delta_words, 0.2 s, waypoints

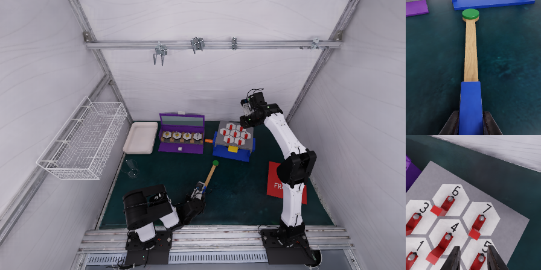R 227 645 648, -17 83 53, 95 0 30, 28. L -11 865 342, 38 48 79, 90 -1 -43, 21. Camera 887, 0 75 66, 100 0 0

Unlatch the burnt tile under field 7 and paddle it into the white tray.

R up 2 tipaway 0 open 1 L right 4 up 40 away 3 tipaway 4 ccw 2 tipright 7 close 11
